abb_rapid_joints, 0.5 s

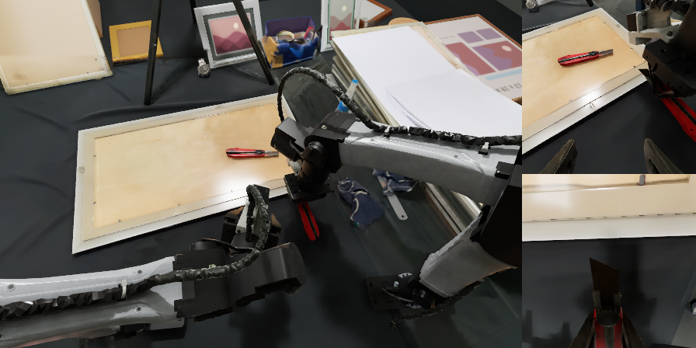R joints 46 104 76 -64 -3 34, 220 -74 83, -5 1 -100, 20 -98 -2, 24. L joints -82 74 43 -29 -47 -50, 162 47 149, 78 -24 -59, -30 -95 -2, 63. Camera -2 71 635, 48 -8 -88, -7 -100 5
T_ROB_R: MoveAbsJ [45.7,104.1,76.3,-63.7,-2.8,34.1], vmax, fine, tool0;
T_ROB_R: g_MoveTo 24.1;
T_ROB_L: MoveAbsJ [-82.2,74.0,43.1,-28.8,-47.3,-50.4], vmax, fine, tool0;
T_ROB_L: g_MoveTo 62.9;

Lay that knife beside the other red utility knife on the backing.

T_ROB_R: MoveAbsJ [42.2,116.7,95.4,-71.2,-4.1,56.5], vmax, fine, tool0;
T_ROB_R: g_MoveTo 0.0;
T_ROB_L: MoveAbsJ [-76.7,74.7,39.3,-16.1,-41.8,-39.0], vmax, fine, tool0;
T_ROB_L: g_MoveTo 61.9;
